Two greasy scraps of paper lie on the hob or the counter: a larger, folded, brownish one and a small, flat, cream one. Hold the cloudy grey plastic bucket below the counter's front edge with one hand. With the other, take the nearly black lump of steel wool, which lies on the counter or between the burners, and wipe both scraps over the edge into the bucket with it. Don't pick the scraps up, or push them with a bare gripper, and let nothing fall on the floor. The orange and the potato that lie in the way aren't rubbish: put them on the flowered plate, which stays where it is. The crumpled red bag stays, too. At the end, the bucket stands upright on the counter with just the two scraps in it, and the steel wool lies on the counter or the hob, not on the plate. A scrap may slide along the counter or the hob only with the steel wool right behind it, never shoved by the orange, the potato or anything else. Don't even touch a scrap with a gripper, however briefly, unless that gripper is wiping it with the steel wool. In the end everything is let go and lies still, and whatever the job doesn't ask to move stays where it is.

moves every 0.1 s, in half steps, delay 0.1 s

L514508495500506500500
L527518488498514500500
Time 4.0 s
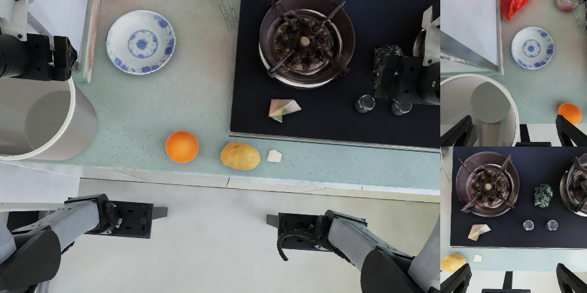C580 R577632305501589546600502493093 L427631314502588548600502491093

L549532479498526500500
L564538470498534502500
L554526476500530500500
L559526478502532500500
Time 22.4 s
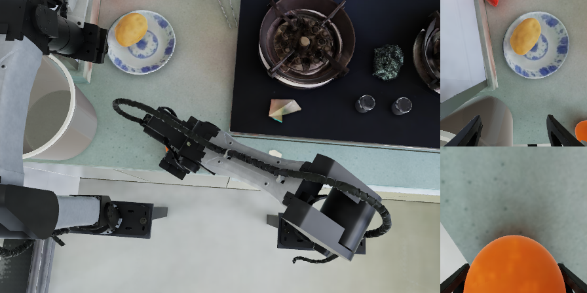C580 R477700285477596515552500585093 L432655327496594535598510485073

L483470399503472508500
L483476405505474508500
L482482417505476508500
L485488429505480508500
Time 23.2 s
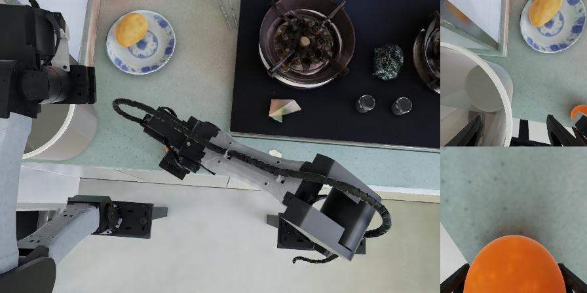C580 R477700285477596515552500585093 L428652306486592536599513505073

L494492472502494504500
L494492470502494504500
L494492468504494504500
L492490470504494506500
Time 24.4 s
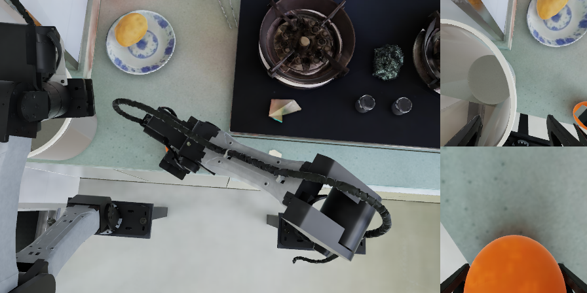C580 R477700285476596514552500585093 L427652301482592536598515509073

L498494494
L498496496
L500498500
hold
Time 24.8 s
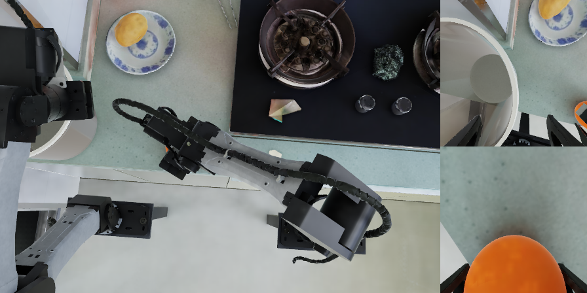C580 R477700285476596514552500585093 L427651300481591536598516510073

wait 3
R500500500500500500494 L500498502502500498494
R500500500500500500494 L500498502502500498494
R500500500500500500488 L500498502502500498488
R500500500500500500488 L500498502502500498488
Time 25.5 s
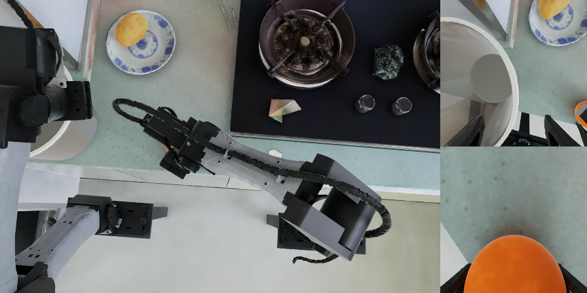C580 R477700285477596514552500585084 L427651300481591536598516510064

R500500500500500500488 L502498502502500498492
R500500500500500500488
R500500500500500500488
R500500500500500500488
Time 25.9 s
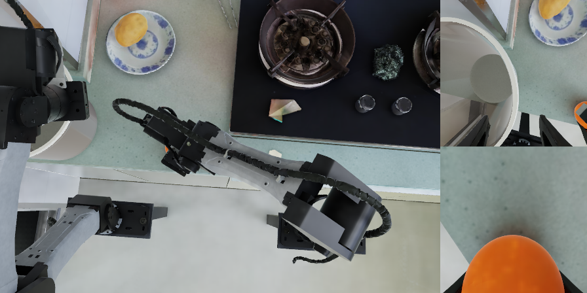C580 R477700285477596514552500585073 L427651300481591537598516510056

R500500500500500500488
R500500500500500500494
R500500500500500500494
R500480500502500502494 L495518508
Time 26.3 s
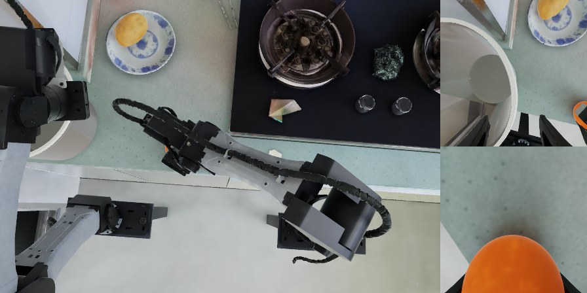C580 R477700285477596514552500585073 L428651300482591537598516510056

R500460500502500506504 L491538515
R497432510507502510500 L485558521
R490404523509504515500 L484568525
R482392531511504519500 L486560529
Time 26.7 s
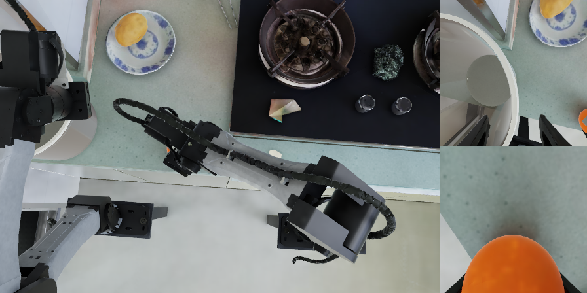C580 R478696284477596514552500585073 L426658302482591536598515511056

R474402556513508521500 L488550531
R473420568513512519500 L492544529
R471436578513514517500 L492542525
R468454584513514515500 L493532517
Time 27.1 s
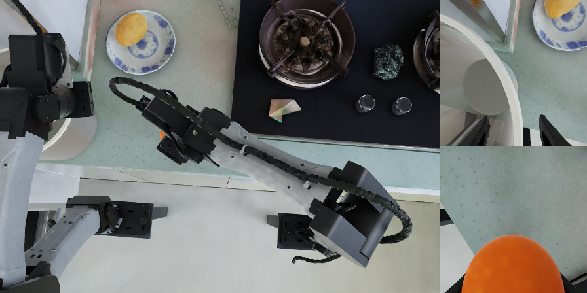C580 R475683293469592521557500582073 L424664305482591538598515511056

R464474591511514513500 L495522510
R464488595511514513500 L496514506
R463488599513512513500 L496514502
R457480603515512517500 L498516498494500502500
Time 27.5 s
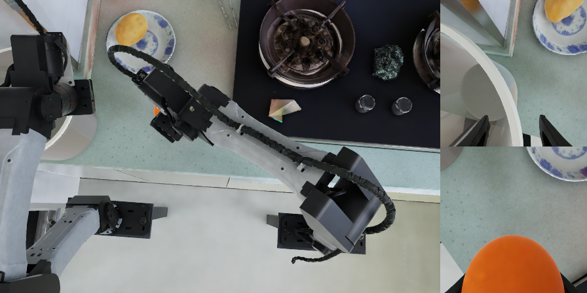C580 R472683306468591526563500578073 L424665307482590539598515511056

R451474606517512519500 L498514496494500502500
R451474608517512519500 L498510496
R453476605517510519500
R455476605517510517500
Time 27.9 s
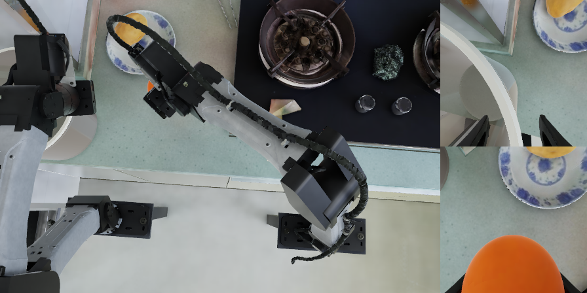C580 R467682320464588532567500574073 L424667307482591537598516510056

R457478605517510517500
R455480605519510519500
R457482605519510517500
R457500599517508517500
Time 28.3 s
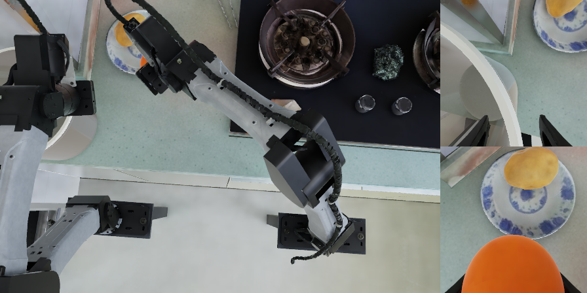C580 R463682334462584538571500570073 L424667307482591537598516510056

R456510595517508515500
R465512573515506513500
R468516556513504511500
R471514546511502509500
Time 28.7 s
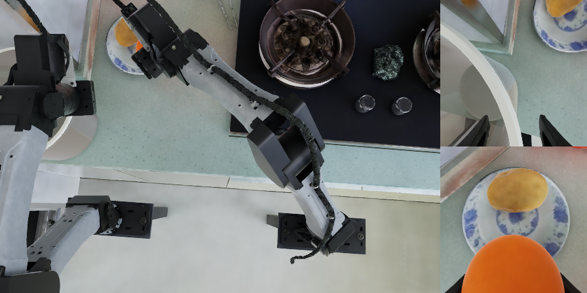C580 R459688343461582541573500568073 L424667307482591537598516510056

R469508546513502511500
R473508544513502509500
R478502536511502509500
R478498534511502509500
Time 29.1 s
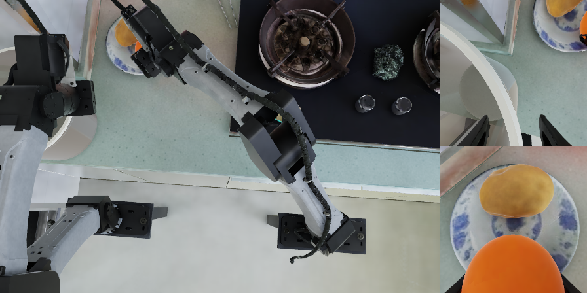C580 R457693346461582542573500568073 L424667307481591537598516510056

R480494533511502509500
R478494534511502509500
R480496531511502509500
R480500529511502509500
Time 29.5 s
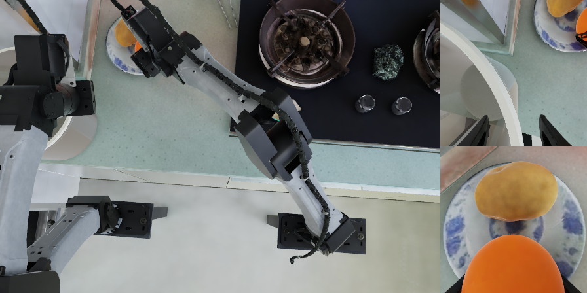C580 R456695347460582542573500568073 L424667307481591537598516510056

R482500529511502507500
R484498527509502507500
R486496523509502507500
R489494521508502505500
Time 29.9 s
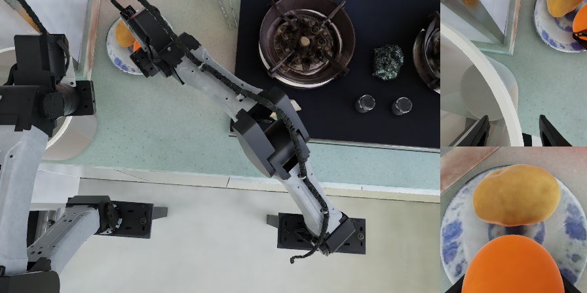C580 R455696348460581543573500568073 L424667307481591537598516510056

R489494521508502505500
R489494521508502505500
R489494521508502505500
R491492519506500506500
R493492515504500504500
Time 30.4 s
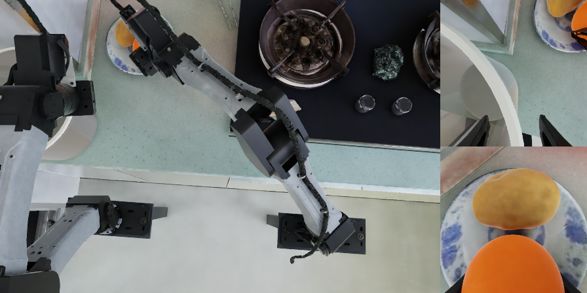C580 R454696349458579544573500568073 L424667307481591537598516510056

R497492510
R496494504
R498494500
R498496498
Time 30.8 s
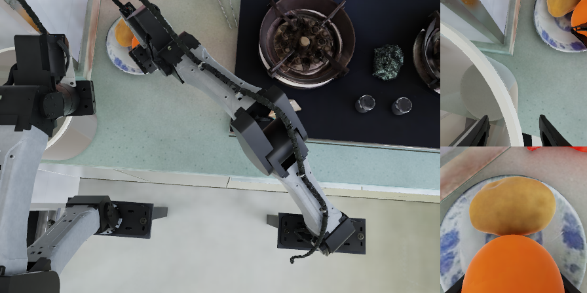C580 R454695350458578546573500568073 L424667307481591537598516510056

hold
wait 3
R500498500500500500516 L500500500500500500460
R500498500500500500516 L500500500500500500460
R500498500500500500511 L500500500500500500462
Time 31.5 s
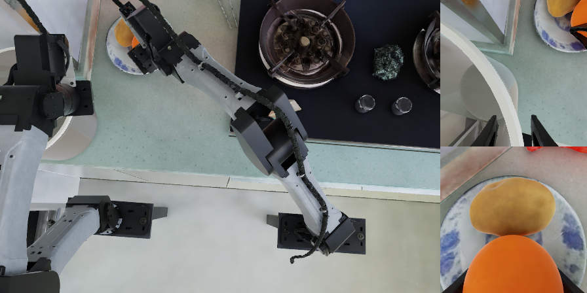C580 R454695351458578546573500568087 L424667307481591537598516510017

L500500500500500500483
L502500500500500498489
L502500500500500498489
L502500500500500498489
R509482489 L504480494500508500490
R517464481498500498500 L505460488500514500490
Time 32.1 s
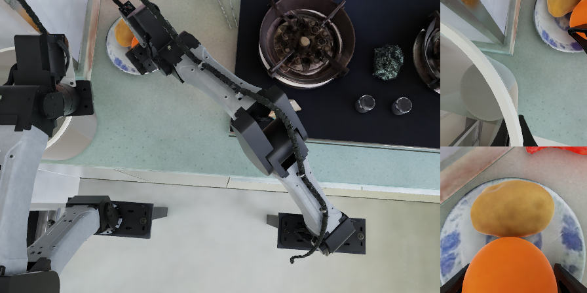C580 R454695351458578546573500568087 L424667306481591537598516510012

R546434467496500494500 L520430475500528498490
R571402455493502492500 L538404465502540498490
R587396460496504494500 L556412464506542500490
R596410473498508496500 L571436461508540501490
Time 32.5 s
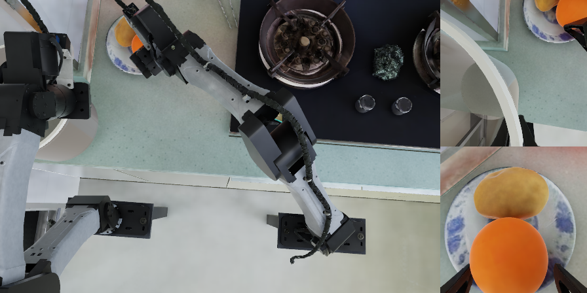C580 R461686346460580544574500567087 L428658303487592537599515496012

R603444479493510492500 L581466458504538502490
R577482479491506491500 L554476470502524500490
R577496479489506491500 L549478477506518500490
R583496476491508493500 L553478478508516499490
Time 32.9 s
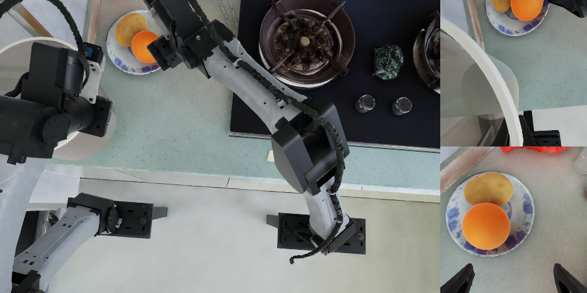C580 R474680346464582545578499563087 L439656296495593536596514476012

R595486475491510493500 L572476475512522499490
R575474483496508496500 L549476485512514501490
R573468489498508498500 L543476485512510501490
R579476485496510498500 L545478483512512501490
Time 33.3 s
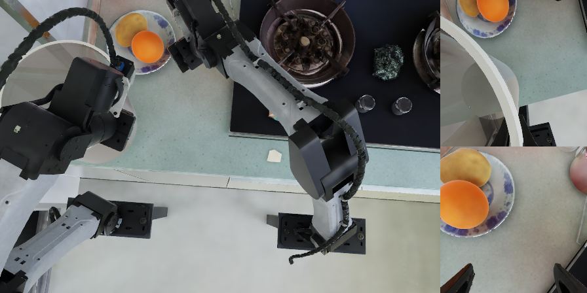C580 R486679345469584545581499558087 L451656291502593536592513462012

R593484478494512496500 L562478476512518501490
R573484479494508496500 L547476487512512499490
R573480483494510496500 L543476487512510499490
R575482481494510496500 L549476485512512499490
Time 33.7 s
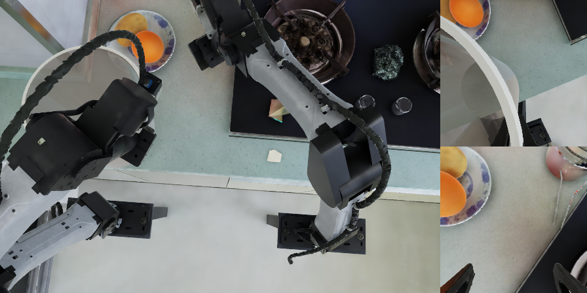C580 R498677345473585546585498553087 L461656286506593535586513451012

R590486474492512497500 L564474476512520499490
R574488475492510497500 L549474487512514499490
R577486479492512497500 L545474485512512497490
R575488477492512497500 L547474481514514497490
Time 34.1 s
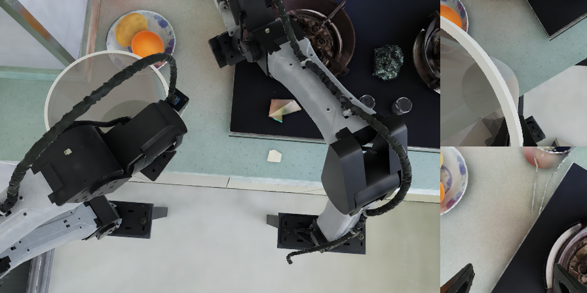C580 R510676345478586546589498546087 L470656280510593534579513440012

R588492472490514497500 L560474470514522497490
R570492471492510497500 L547476483512514497490
R574492475492512497500 L547476483512514495490
R576494473492512497500 L551474478512516493490
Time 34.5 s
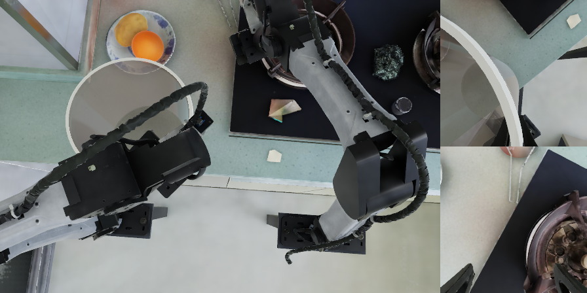C580 R522675345483587545592498539087 L478657273514594532570514430012

R588498470490516497500 L564472468514522493490
R572498473490512499500 L553472480511516491490
R570498473490514499500 L551474480511514491490
R570500471490514499500 L550474474511518491490
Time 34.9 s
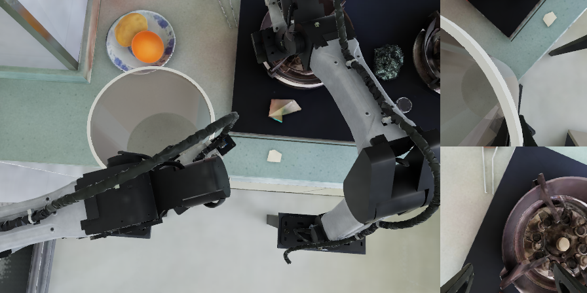C580 R534675344488589544595498530087 L486657267518593530560514421012

R582502468488516499500 L562474462512524493490
R566500469490512499500 L550474474509518491490
R568500471490514501500 L544476473509516491490
R570504469490514501500 L540476465509520489490
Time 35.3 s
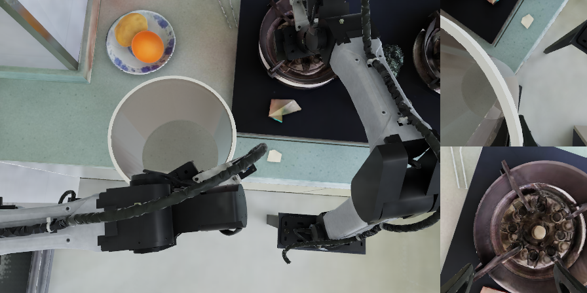C580 R546675344493590543598498521087 L493657260522593528550514414012

R582506468488518501500 L545476451509526491490
R566504469490514501500 L540476465507518489490
R564504470490514501500 L534476464507518489490
R564506470490514501500 L529476456507520489490
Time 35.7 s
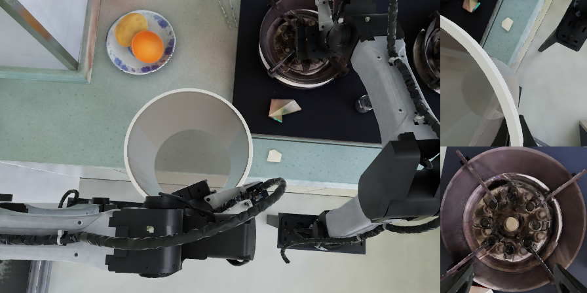C580 R558676343497591541599498511087 L498657251526593525538514409011

R576510469488516501500 L530476438507528489490
R562508470490514501500 L527476456507520489490
R560512472490514501500 L521478456505518490490
R562514474488514503500 L515478449505520490490
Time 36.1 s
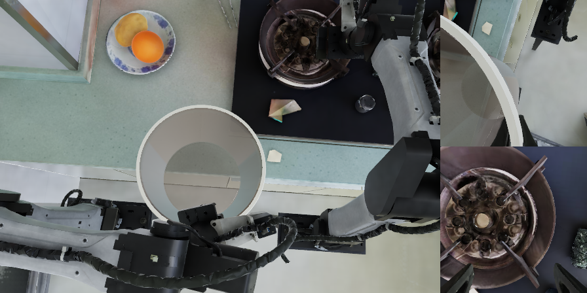C580 R570677342501592539600498502087 L500657241529593521524515404011

R574518473486518503500 L511478431505526490490
R560518476486514503500 L513478449505518490490
R559520480486514503500 L509478449505516490490
R561522482486514505500 L504478444505516488490
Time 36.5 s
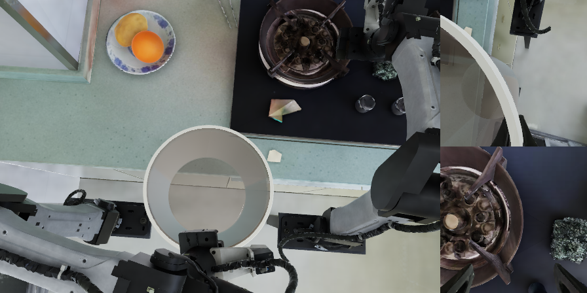C580 R582678340505593537600498492087 L499658231532593517510514402011

R573522481486518505500 L499480428505522488490
R559520480488514505500 L502478448503516488490
R553520478488512505500 L503480456503512490490
R545518481488510505500 L503480460503512488490
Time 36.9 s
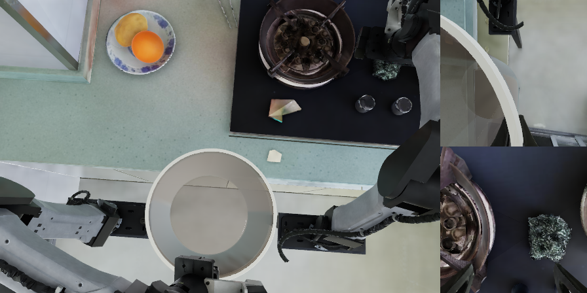C580 R594680339507594534598499482087 L497658220534593512498514401011

R545518485488510505500 L501480456503512488490
R543518483488510505500 L503478458503512488490
R535518482488508505500 L506478470503508490490
R517516481488504505500 L511478483503504488490
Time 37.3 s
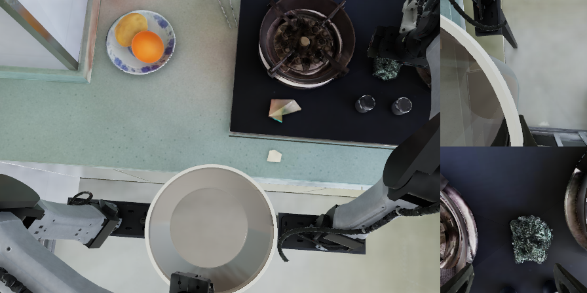C580 R601681339509594532597499476087 L495659212535593509489514402011

R511514483490502505500 L511476487503502488490
R509514483490502505500 L511476489503502488490
R513514483490504505500 L511478487503504488490
R513514483490504507500 L511478487503504488490
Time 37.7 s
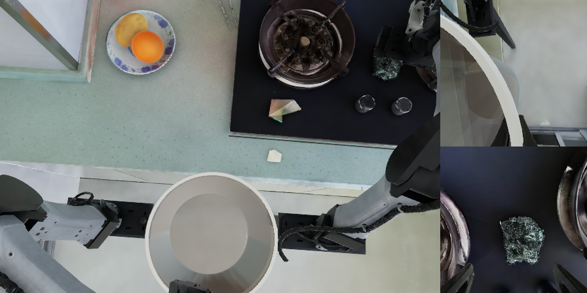C580 R604681339509595531597499474087 L494659209535593508486514402011

R513514483490504507500 L511476487503504488490
R511514483490504507500 L511476485503504488490
R505514484490502507500 L513476489503502488490
R499514484492500507500 L516476497503500488490
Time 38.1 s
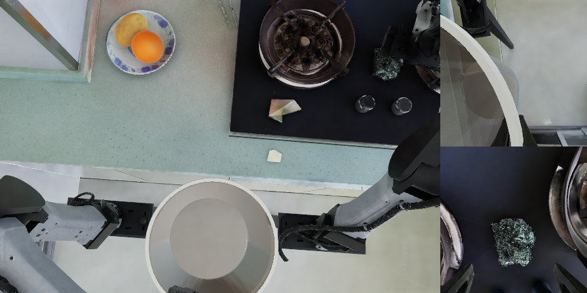C580 R608681339510595530596499472087 L493659206535593507482514403011

R493514484492500505500 L516476503503498488490
R491512485492498505500 L516476503503496488490
R491512485492498505500 L516476503503496488490
R491512485492498505500 L516476503503498488490
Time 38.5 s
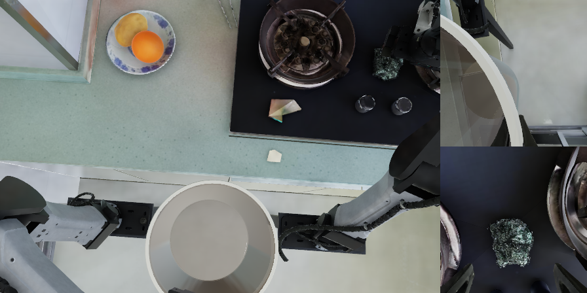C580 R608682339510595529596499472087 L493659206536593507483514403011

R491512487492500505500 L512480503501498490490
R493510488494500504500 L508488503502498494490
R495510492 L504492504
R498508496 L502494502
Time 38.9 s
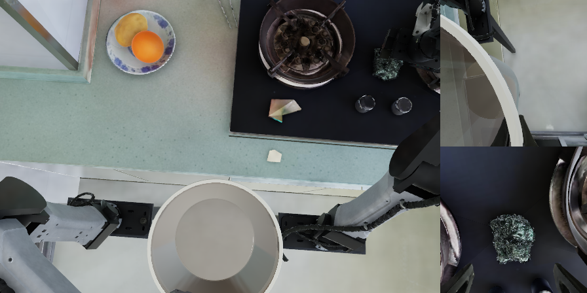C580 R607682337508596527596500472087 L495656206540591509484516403011

R498506498
R500504498
hold
hold
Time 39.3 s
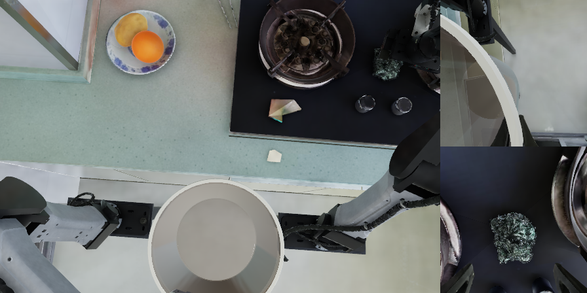C580 R607683337508596527596500472087 L495656206540591509484516403011

R500510498500494500500 L498520500
R500518496500488500500 L500540500
R500526498500480500500 L502570500
R502528504504474498500 L502588500
R503526512506472498500 L506582498
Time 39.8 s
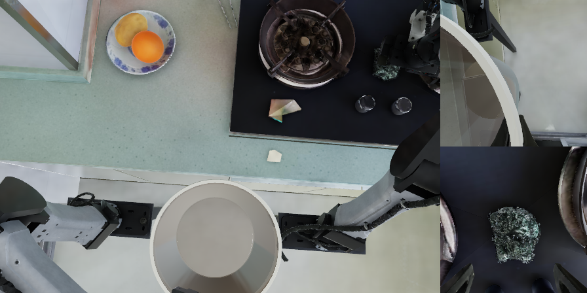C580 R606687335505597525598501479087 L495665207538592511484518403011

R501534518506480498500 L512578495494500494490
R504542524506486498500 L515578491491500493490
R504548526506492498500 L513584491493502492490
R504544526506496498500 L514586493494502494490
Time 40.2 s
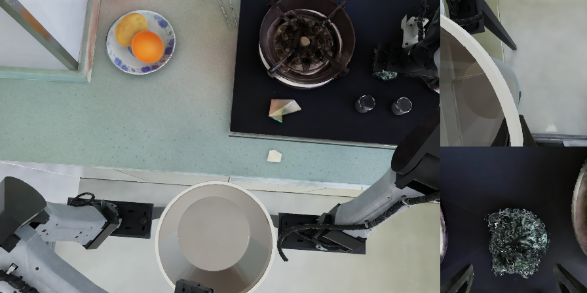C580 R606694335502597524599501486087 L495678207538592511484518403011

R504534528508498497500 L516590493494502494490
R506526528508498495500 L518592493496502496490
R506514524508498497500 L516598493
R503504518506498498500 L516598493
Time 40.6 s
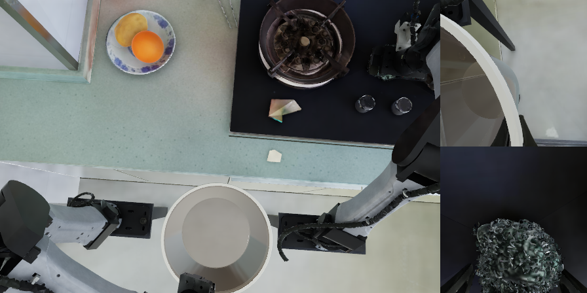C580 R607700337502597525599501486087 L496692207539592510484518403011

R501498514506498498500 L516594495
R501496512506498498500 L514588495496500496490
R501496512506498498500 L514582495494500496490
R501496510 L512570495494500496490
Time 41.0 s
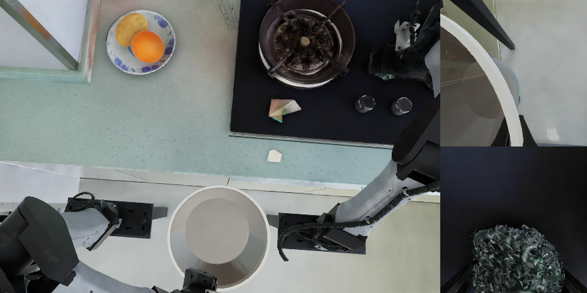C580 R607700338503597525599501486087 L497706206539592510484518403011

R501496508 L508558497496502496490
R498496506 L504550500
R498496504 L502550502
R498496502 L519542509
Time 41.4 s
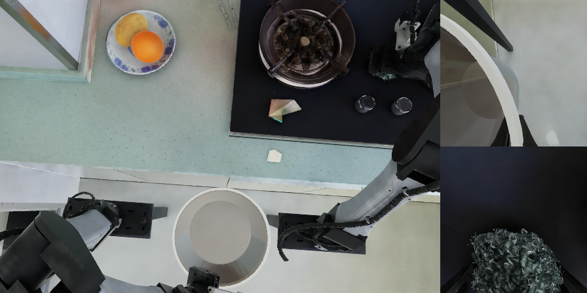C580 R607700339503596527599501487087 L498713205541591509484516403011

R498496502 L535532514
R498496502 L549520515
R498496502 L551510507
L546506499494506500490
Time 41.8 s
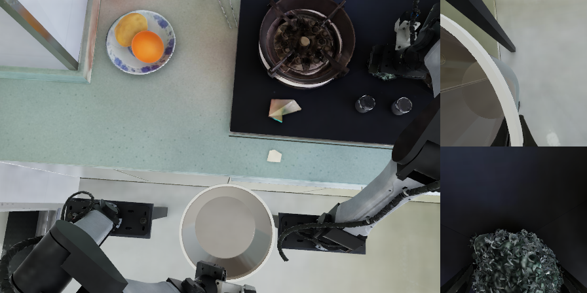C580 R607700339503596527599501487087 L504716208540591511486518403011

L538504499496506500490
L530506498496506500490
L520506501496506500490
L516506505496506500490
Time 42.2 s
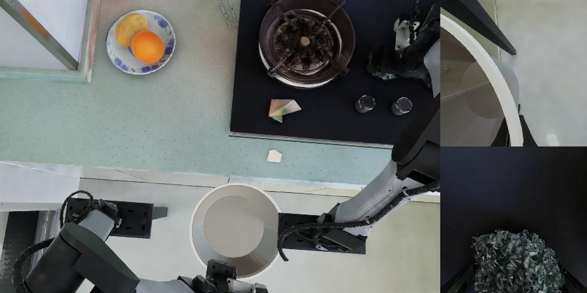C580 R607700339503596527599501487087 L509716209540591511485518403011

L515506509496504500490
L515506511
L513506511
L510506505494504500490
